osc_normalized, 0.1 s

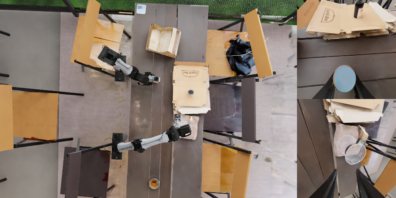R 469 -149 197, 29 1 -96, 96 1 29, 46. L 283 220 57, 77 -4 -64, -8 -100 -3, 37. Camera 228 8 1987, 0 3 -100, 100 4 0

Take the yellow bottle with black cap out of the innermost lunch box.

[0.000, 0.000, 0.000, 0.000, 0.000, 0.000, 0.02, 0.008, -0.003, -0.005, 0.000, -0.013, 0.000, 0.45]
